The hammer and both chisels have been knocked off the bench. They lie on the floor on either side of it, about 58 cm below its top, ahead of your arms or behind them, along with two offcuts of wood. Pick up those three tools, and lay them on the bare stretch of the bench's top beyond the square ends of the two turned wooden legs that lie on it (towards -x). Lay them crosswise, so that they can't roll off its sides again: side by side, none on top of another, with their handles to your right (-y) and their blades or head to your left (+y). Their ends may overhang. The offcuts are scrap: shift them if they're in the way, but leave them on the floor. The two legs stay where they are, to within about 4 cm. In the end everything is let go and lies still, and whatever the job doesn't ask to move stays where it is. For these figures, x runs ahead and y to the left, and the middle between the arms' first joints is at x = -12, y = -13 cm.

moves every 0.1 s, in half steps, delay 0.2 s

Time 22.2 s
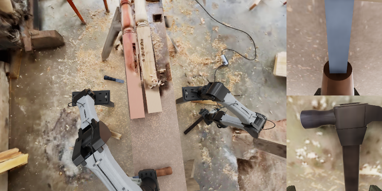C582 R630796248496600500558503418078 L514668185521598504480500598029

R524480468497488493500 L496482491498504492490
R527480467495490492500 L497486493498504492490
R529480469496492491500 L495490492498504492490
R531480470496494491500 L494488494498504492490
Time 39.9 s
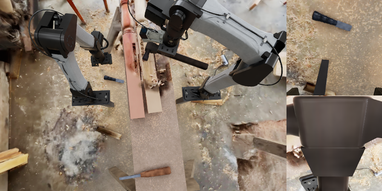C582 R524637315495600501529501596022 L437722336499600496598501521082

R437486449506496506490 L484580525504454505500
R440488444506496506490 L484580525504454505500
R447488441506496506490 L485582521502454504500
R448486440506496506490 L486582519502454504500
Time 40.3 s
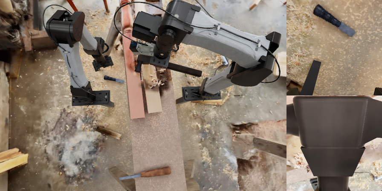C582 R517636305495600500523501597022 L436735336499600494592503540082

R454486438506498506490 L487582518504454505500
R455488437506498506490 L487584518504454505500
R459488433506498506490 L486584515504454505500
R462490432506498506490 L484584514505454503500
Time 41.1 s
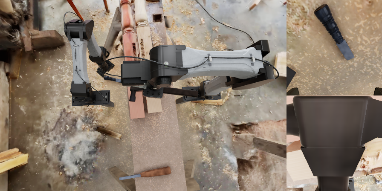C582 R511636275496600498510502600022 L432766337500600495562504578082

R470494427505500508490 L484586507505454503500
R471494425505498508490 L485586505505454503500
R471496425505498508490 L485578505505458503500
R471496433505500508490 L488566504505464503500
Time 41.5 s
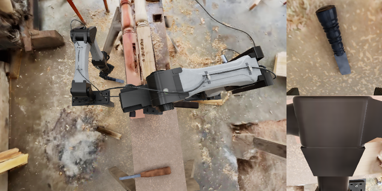C582 R511636261497600498505502600022 L430781338500600496542503590082

R471496452505502508490 L489546507505472503500
R472496462504504509490 L492532509505480503500
R471494468504504509490 L492522509505484503500
R470494469504502509490 L494518510505488503500
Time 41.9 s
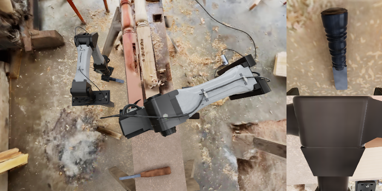C582 R512638250498600498502502600022 L429790337500600497528503596082

R469494471504500509490 L493516507502490504500
R470496479504502509490 L494514506502494504500
R471494482504502509490 L493510507502496504500
R470494484504502509490 L493508503
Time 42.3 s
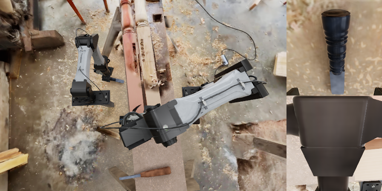C582 R512638245499600498501502600022 L429792337500600498523502597082

R468494483503500511490 L495506504
R471496482503500511490 L495506504
R470494484503500511490 L495504504
R469494490503500511490 L495504504
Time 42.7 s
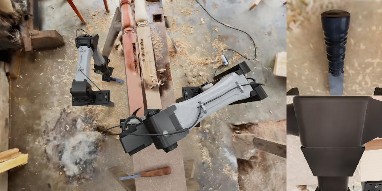C582 R512638243499600498501502600022 L429793337500600498522501598082

R466494493503502511490 L495504504
R465494495503502511490 L494504501
R464492497503502511490 L494504501
R465492495503500511490 L495504504
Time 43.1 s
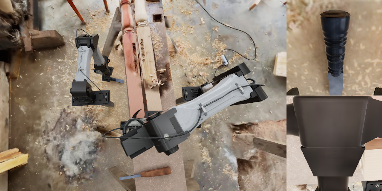C582 R513639242499600498501502600022 L429793337500600498522501598082

R467492496503500511490 L494504501
R467492496503500511490 L495504504
R469492497503500511490 L495504504
R469492497503500511490 L495504504
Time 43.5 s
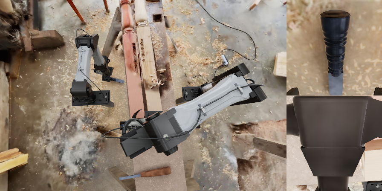C582 R512639242499600498501502600022 L429793338500600499522501598082

R469492497503500511490 L495504504
R469492497503500511490 L494504501
R469492497503500511490 L494504501
R472494499502500508490 L496502500
R481496500503500507490 L494502501
R488498500 L494502501
R492498502 L494502501
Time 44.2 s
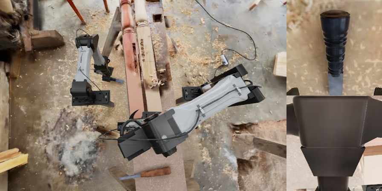C582 R510638241496600499501501600022 L429793337500600499522501598082

R493498500 L496502502
R493498500 L494502501
R494498499 L496502502
R494498499 L495500504
R494498499 L495500504
R494498499 L496500502
R494498499 L496500502
R494498499 L496500502
R494498499 L496500502
R494500491 L494514501
R496502483 L494526501
R501510465500498500490 L494546499501498503500
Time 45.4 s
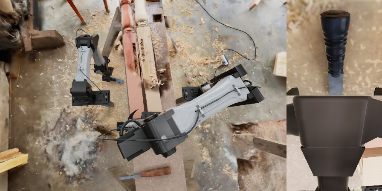C582 R509638241495600500501500600022 L429794338500600499522501598082

R504514451499496497490 L495556497
R506518440 L493558496
R506522438499496497490 L495554497
R506526438 L495546497
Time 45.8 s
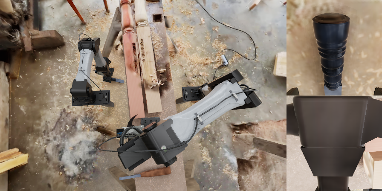C582 R509639235495600500497499600022 L429801338500600501521499598082

R506528438499498497490 L495540497
R508532441500500496490 L495534497
R507534443500500496490 L495528497
R507538448499500494490 L495520497
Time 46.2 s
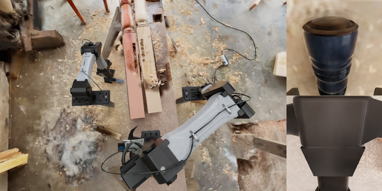C582 R510645223496600501493499600022 L428810338500600501521499598082

R506542449499500494490 L495514497
R507544455 L496508500499500502460
R509546459499500494490 L496504500499500502460
R511546467499500494490 L495502497499500502460
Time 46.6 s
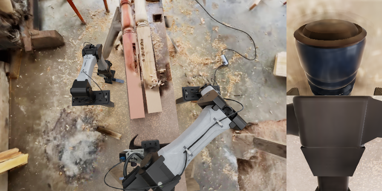C582 R510651216497600502491498600022 L428813338500600501521499598072

R512550477500500493490 L495502497499500502460
R514554490501502491490 L498500503500500500468
R518560502505502489490 L498500503499500502468
R521560508506502487490 L498500503499500502468
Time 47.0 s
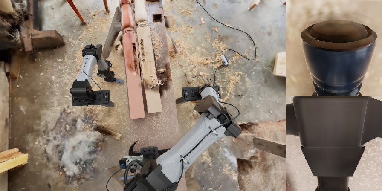C582 R509657208495600499490501599022 L428813337500600499521501598033

R520554510505502489490 L499500506
R520546510504500490490 L499500506
R521540511504500490490 L499500506
R521532511504500490490 L499480506
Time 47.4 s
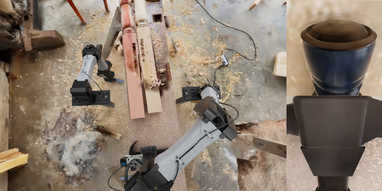C582 R509665208496600500490500600022 L428813337500600499521501598033

R520526510504500490490 L499460506
R520520510503500492490 L499430506
R518518509503500492490 L499406525503502502490
R520518510504500490490 L498392553511504502490
